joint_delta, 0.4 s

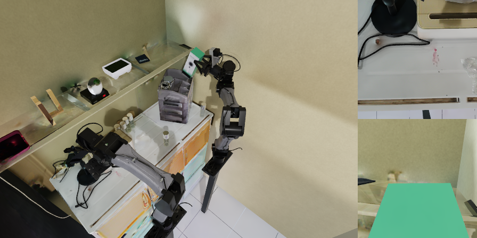R joints -53 72 61 38 -55 17, 319 -407 410, 96 10 27, 7 -99 9, 54. L joints 12 77 98 -84 7 12, 276 262 253, 46 -2 -89, -2 -100 2, 92. Camera -212 374 946, 45 -52 -73, -76 -65 0

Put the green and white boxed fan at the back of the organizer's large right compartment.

R508528480562501510460 L500500500500500500501
